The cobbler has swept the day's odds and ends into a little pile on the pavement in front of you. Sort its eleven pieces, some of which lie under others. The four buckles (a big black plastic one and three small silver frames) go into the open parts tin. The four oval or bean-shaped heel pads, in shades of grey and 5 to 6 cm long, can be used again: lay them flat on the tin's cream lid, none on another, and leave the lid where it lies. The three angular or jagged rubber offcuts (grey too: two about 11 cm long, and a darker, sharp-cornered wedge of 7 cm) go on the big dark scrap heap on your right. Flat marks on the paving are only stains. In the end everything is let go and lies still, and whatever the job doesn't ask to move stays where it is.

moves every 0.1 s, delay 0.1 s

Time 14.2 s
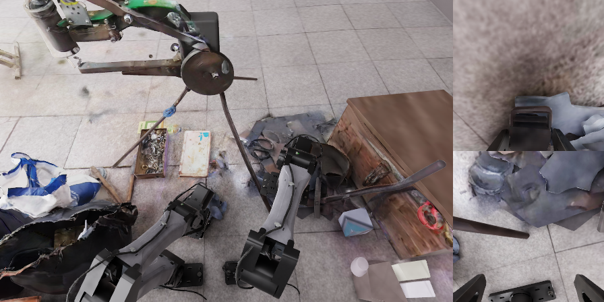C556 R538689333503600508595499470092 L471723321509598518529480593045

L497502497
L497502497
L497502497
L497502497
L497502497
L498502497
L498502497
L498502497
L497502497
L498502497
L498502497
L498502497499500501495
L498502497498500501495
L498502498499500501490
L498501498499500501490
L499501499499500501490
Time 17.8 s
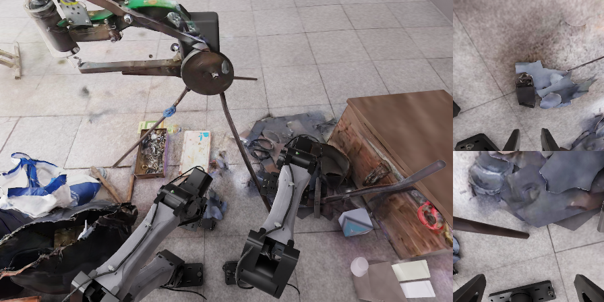C556 R538689333503600508595499470092 L470699319508598516529482594022

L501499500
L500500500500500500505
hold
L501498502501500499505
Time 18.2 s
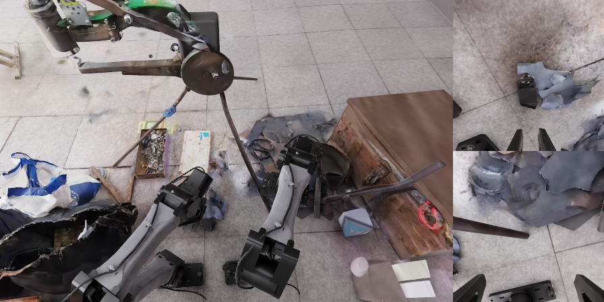C556 R538689333503600508595499470092 L470699319507599515529483594016

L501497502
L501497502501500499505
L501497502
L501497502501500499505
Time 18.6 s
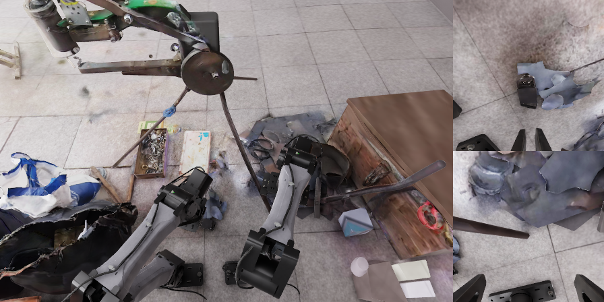C556 R538689333503600508595499470092 L470699319507599515529483594011

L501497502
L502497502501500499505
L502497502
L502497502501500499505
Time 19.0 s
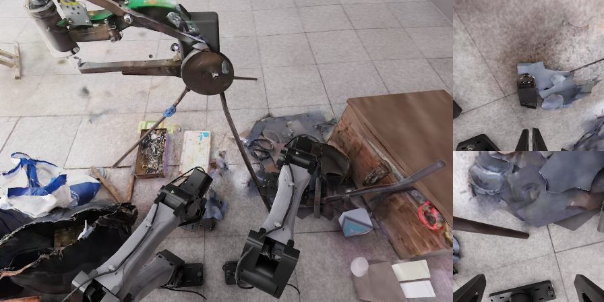C556 R538689333503600508595499470092 L470699319507599515529483594005

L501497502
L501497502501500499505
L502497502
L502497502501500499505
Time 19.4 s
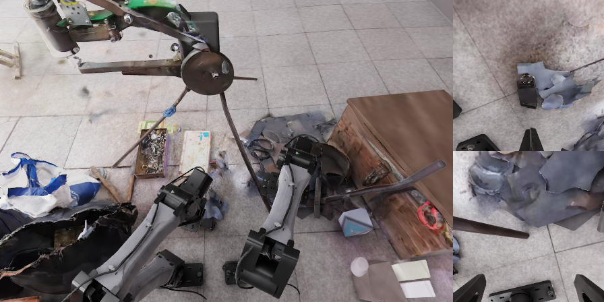C556 R538689333503600508595499470092 L470699319507599515529483594000

L502497502
L501493502501505503514
L500489503501509506507
L504487509503519512511
L509485516505528517506
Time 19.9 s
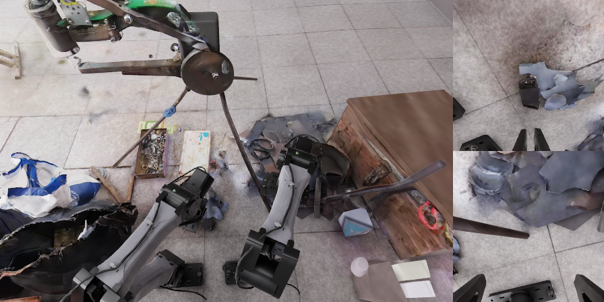C556 R538689333503600508595499470092 L470699319505599514534485593009

L516485523508536521522
L520485528511539523517
L526497530514538520522
L532509532516535516515
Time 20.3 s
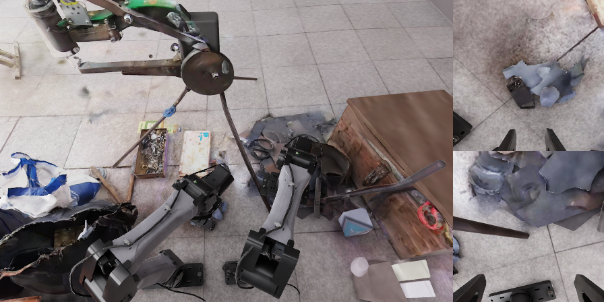C556 R538689333503600508595499470092 L476698323491598517566493575034

L527519527513523508508
L521526521509512503500
L511522513505504501500
L507515510503502501500
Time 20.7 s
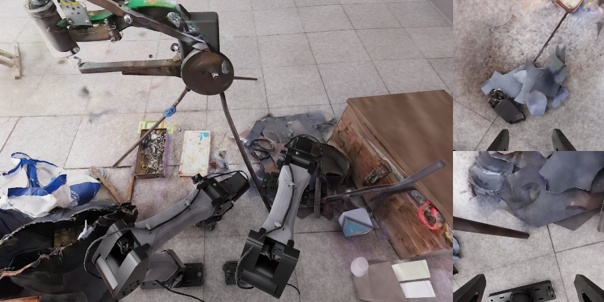C556 R538689333503600508595499470092 L482705327485596525582497558045

L506506509504502500500
L505502508504502500500
L504501507504502500500
L503500506503502500500
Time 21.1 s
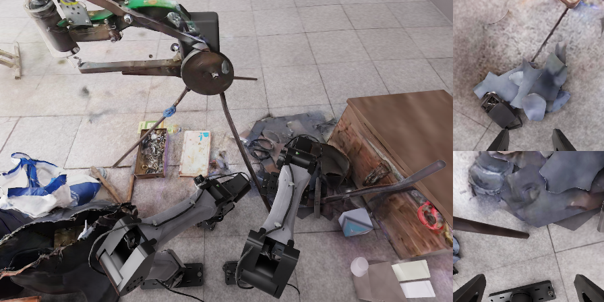C556 R538689333503600508595499470092 L483708328485596526582497558045

L503500506503502500500
L503500506503502501500
L503500506503502500500
L503500506503502500500
L503500506503502500500
L503500506503502500500
L502500506503501500500
L502500505503501501500
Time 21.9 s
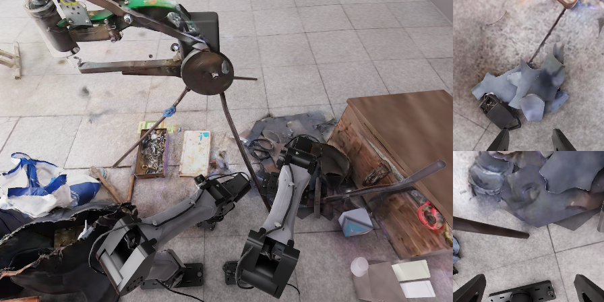C556 R538689333503600508595499470092 L483708328486595526582497557045

L501500504
L501500504
L501500504
L501500504
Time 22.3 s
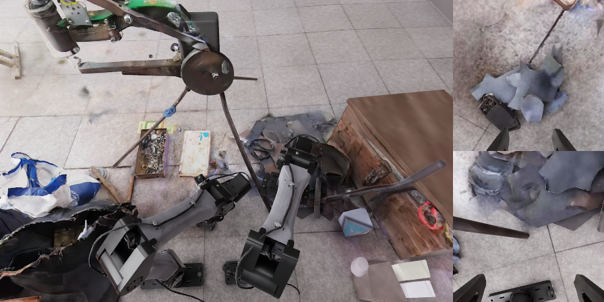C556 R538689333503600508595499470092 L483708328485595527582497557045

L502500503
L502500503
L502500503
L501500504
L501500504
L501500503
L501500503
L501500503
L508506503497506496500
L514511504493512493500
L513519505490514492500
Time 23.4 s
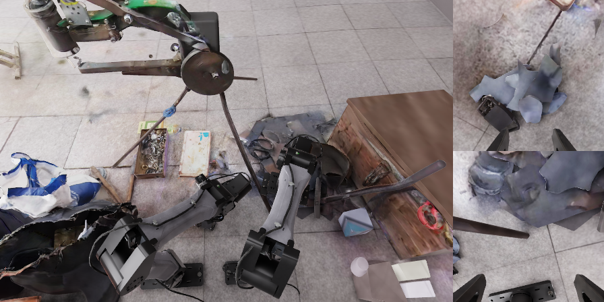C556 R538689333503600508595499470092 L484708329486595527584496554045

L510524506489513493500
L507526505493509495500
L507524504496506496500
L507520502498503496500
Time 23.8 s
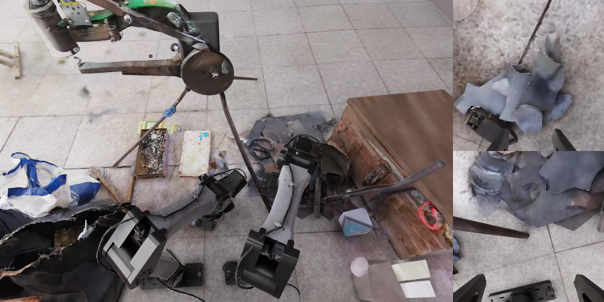C556 R538689333503600508595499470092 L484715330491598519589499546045

L506517503499501496500
L504513502499500497500
L503509501499500497500
L500505500499500499500
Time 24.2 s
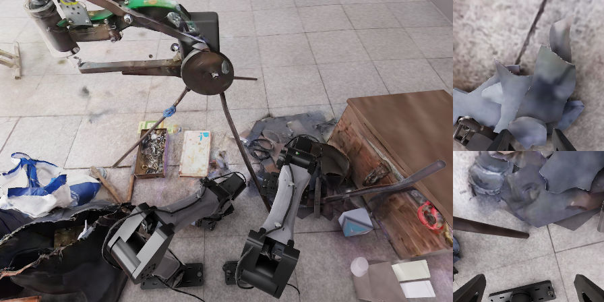C556 R538689333503600508595499470092 L484721330491598518589500545045

L498502500500500501500
L498501501
L498501501
L498501501
L498501501
L498501501
L498501501
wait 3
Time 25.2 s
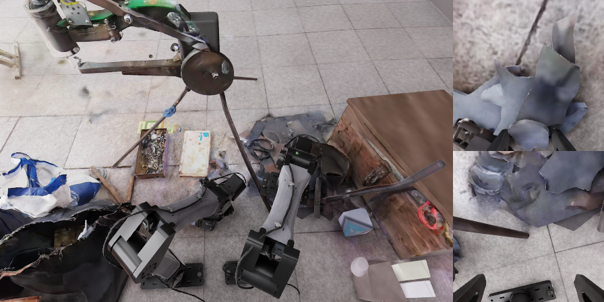C556 R538689333503600508595499470092 L484721329491598518589500545045

L501501502
L502502503501500499500
L502502503501500499495
L502501503502500499495
L502501502501500499490
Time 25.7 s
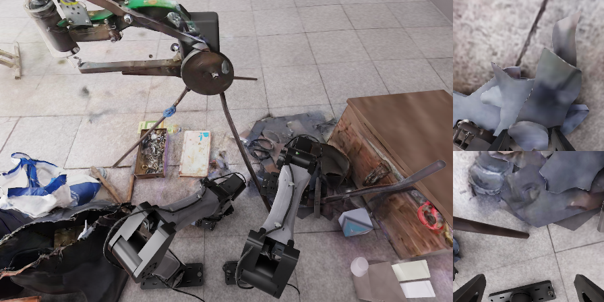C556 R538689333503600508595499470092 L484721330491598518590500544042

L501501502501500499490
L501501501501500500490
L500501501500499500490
L500501501500499500495
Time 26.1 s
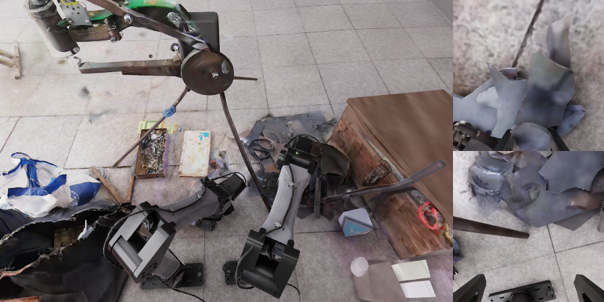C556 R538689333503600508595499470092 L484721330491598519590499544035

L500501501500499500495
L499492499500499500495
L498483498500499500505
L495474496499499501500
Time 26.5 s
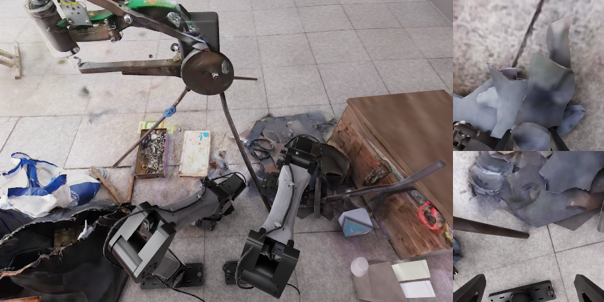C556 R538689333503600508595499470092 L484721330491598519590500544035

L493466494498499502500
L495454494499500501500
L495447494499500501500
L496442494
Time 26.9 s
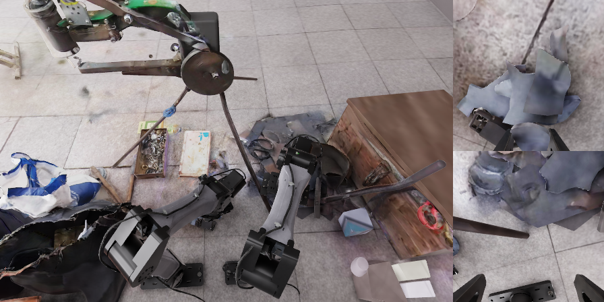C556 R538689333503600508595499470092 L483714329489598517589502545035

L496439495500500500500
L498449497501500498500
L500459499503500497500
L499481496500501499500
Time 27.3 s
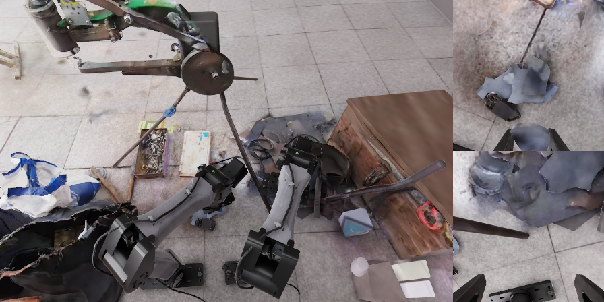C556 R538689333503600508595499470092 L484699331491598519589500545035

L498496495498501501500
L498498496
L499498496
L499498496
L499498496
L499497496
L499497496
L499497496
L499497496
L499497496
L499498496
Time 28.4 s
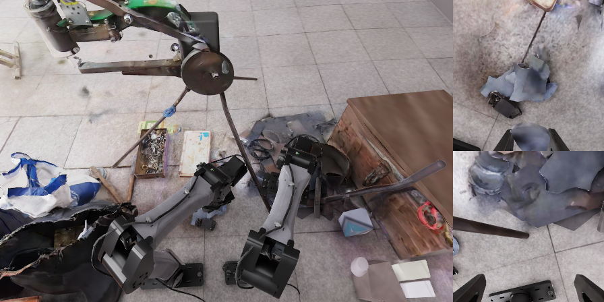C556 R538689333503600508595499470092 L484698331491598518589500545035

L500497497
L501497498
L501497499
L502497499
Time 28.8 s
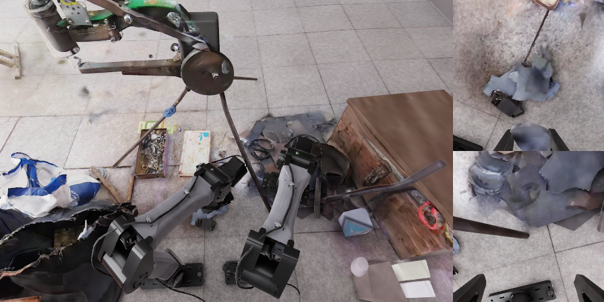C556 R538689333503600508595499470092 L483698330490598517589501545035

L502497499
L502497499
L502497499
L502497499
L502497500
L507493511502508496500
L512489522503517494500
L505493541501526495500
L499499556500533496500
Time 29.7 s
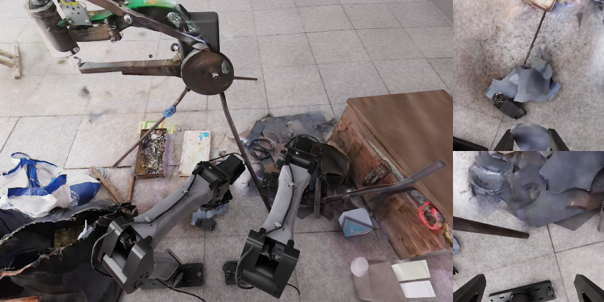C556 R538689333503600508595499470092 L482697332491598517592502538035

L489508570497536499500
L484512577496538500500
L486513581498532499500
L488515580501525498500
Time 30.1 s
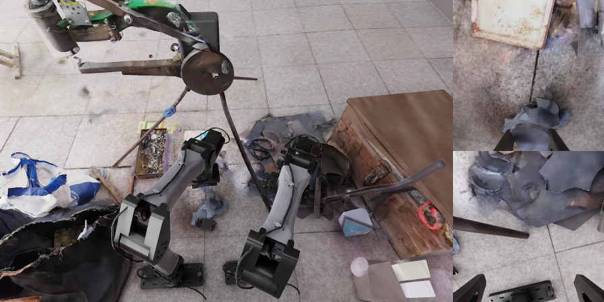C556 R538689333503600508595499470092 L473700351492599510599507513035

L495517575503517497500
L500518573505509496500
L504521563506505496500
L505524554507502496500
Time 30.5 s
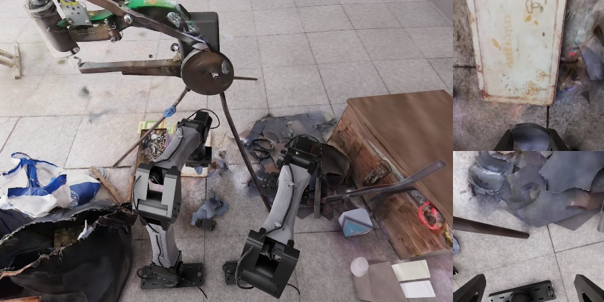C556 R538689333503600508595499470092 L467707373492599508600508500035

L504528532504501496500
L503530517501501497500
L504523511501500497500
L504519508501500497500
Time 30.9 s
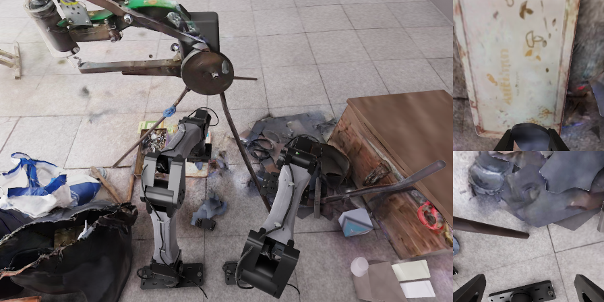C556 R538689333503600508595499470092 L466715380492599508600508499035

L504515506501500497500
L503513504501500497500
L503511504501500497514
L503511504501500497511
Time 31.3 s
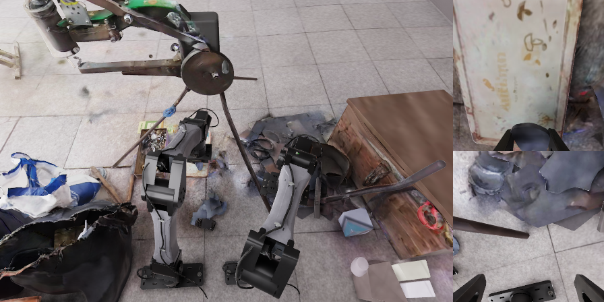C556 R538689333503600508595499470092 L466716380492599508600508499037

L504510505501500497506
L504510505501500497500
L503510504501500497500
L504510505501500497500
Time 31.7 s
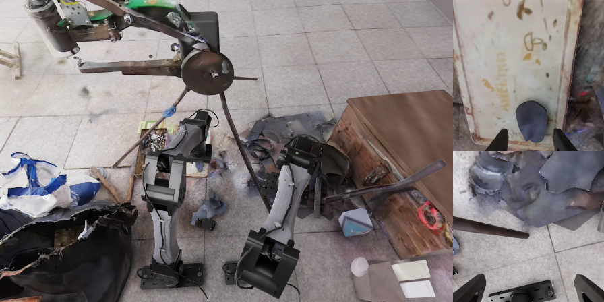C556 R538689333503600508595499470092 L466717380492599508600508499046

L503496501500500497500
L502483498500499497500
R494498501502499499500 L504475485499498497500
R488496502504498498500 L505468473499496497500
R470498504505492498500 L507461457502497496500
R455501507506488498500 L508460444504497495500
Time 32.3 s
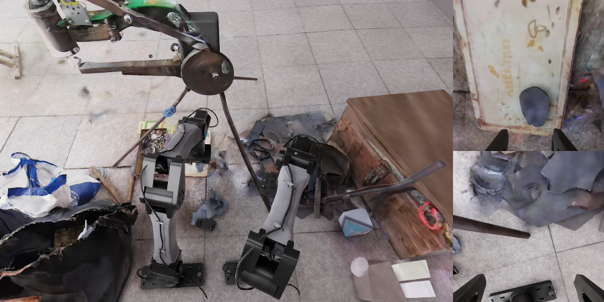C556 R536688333503600509596499471092 L465712376491599507600509500046

R440504510506483498500 L494461448512500493500
R434506513506481499500 L478462462519502491500
R430504523508482499491 L457468471520499492500
R429502531509483500491 L444471479519496493500
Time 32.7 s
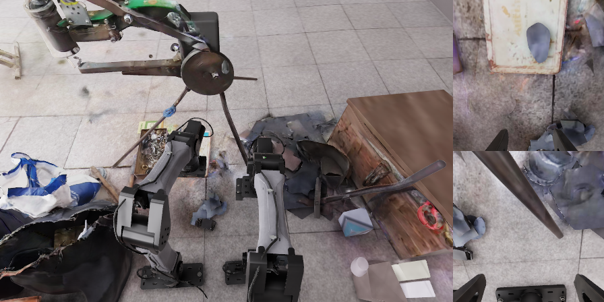C556 R515690333501599511600500497090 L461700357495599515600505500046

R430504540509488501474 L440475478509491495500
R431504548509491501478 L440478473499489496500
R438508550510495502475 L441486473489485495500
R444514547510498503485 L442491473483483494500
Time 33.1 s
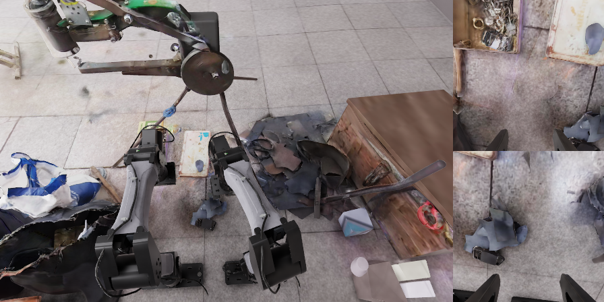C556 R492694340498599511598500517060 L438692347493598521598503518046

R464525530507500501492 L451491482486485494500
R478532516504501500500 L459494487489487494500
R489525507503501499500 L474494494494492495500
R495521502501501498500 L482494500498494496500
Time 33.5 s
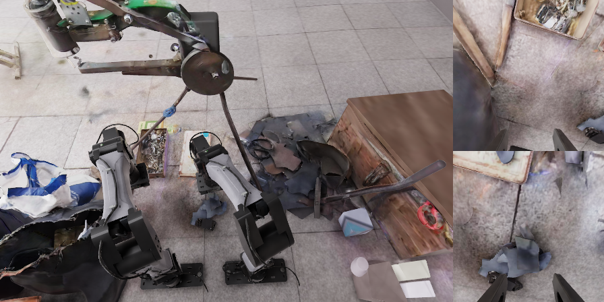C556 R482702346498599512598500520048 L419689341494600505593504537046

R495512504 L492500504501498497500
R496507505 L497506506502499497500
R496505505 L500506507502500497500
R497504504 L501505507503500498500
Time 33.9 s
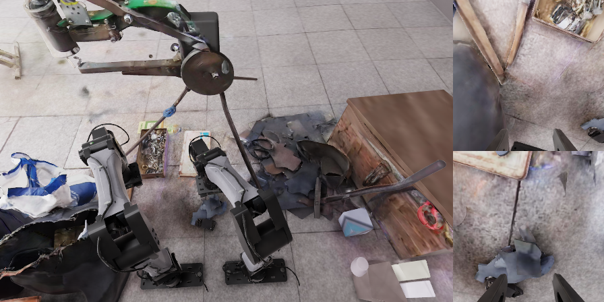C556 R481705346498599511598499520048 L415688340495600503591504540046

R497504504 L501505507503500498500
R497504503 L501504507503500498500
R497504503 L501504507503500498500
R497504503 L501504507503500498500
R497504503 L501504507503500498500
R497504503 L501504507503500498500
R498504503 L501504506503500498500
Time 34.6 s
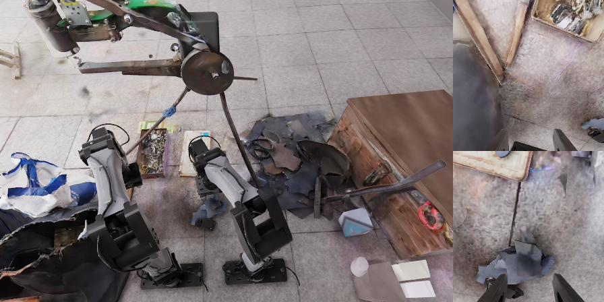C556 R481705346499599512598499520048 L416689340495600503592503540046

R499503503 L501504505
R500502502 L500503504
L500502503
L500502502
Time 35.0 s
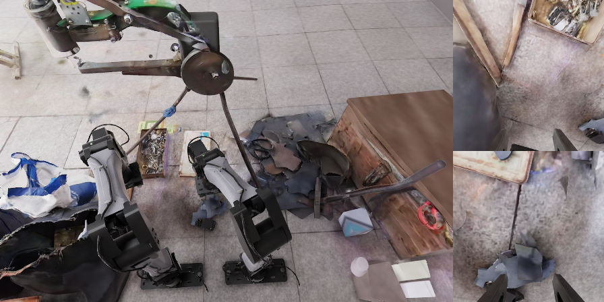C556 R481706346499599513598498520048 L416689341496600505592501540046

L500502502
L500502502
L500502502
L500502501
L500502501
L500502501
L500501502
L500501502
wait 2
R496501498500500505500
R493502496501500509500
R494515492499501509500
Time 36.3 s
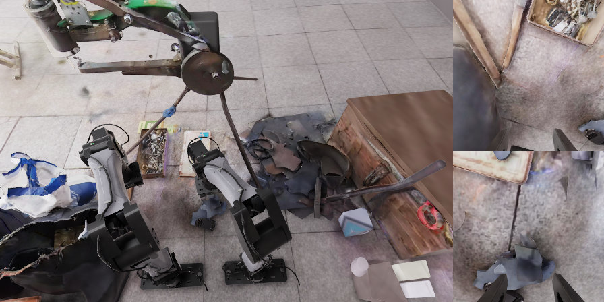C556 R481707346499599513598498520048 L416689341497600505592501540046

R495524492498501508500
R495522496499501507500
R495518500500501506500
R495512502500501505500
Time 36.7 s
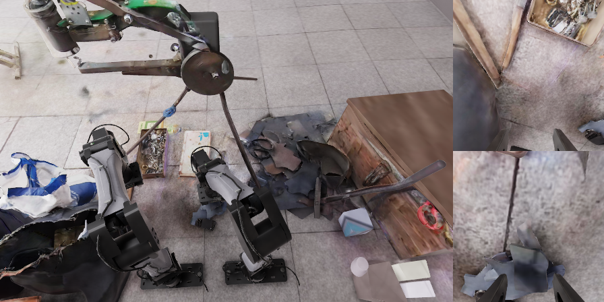C556 R481716342498600510598501520048 L416690341497600505592501540046

R497509500498501504500
R499504500499501502500
R501502501500501500500
R501502500
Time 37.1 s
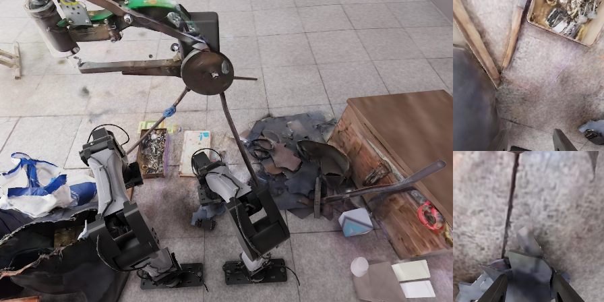C556 R481718342497599510598501519048 L416690341497600505592501540046

hold
R501502500
R502502501
R502502501
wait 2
R500502500
R500504500
R501503499499500501495
R501503499499500501495
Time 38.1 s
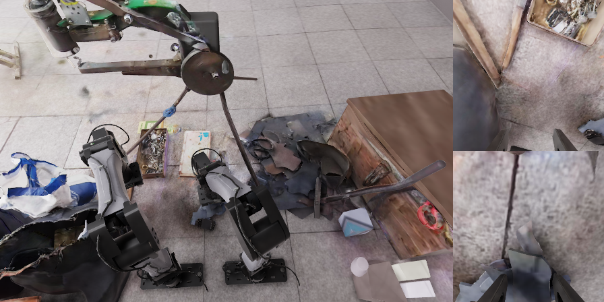C556 R481719342497599510598501519047 L416690341497600505592501540046

R501503499499500500490
R502503499499500500490
R503503499499500499490
R504503498499500499490
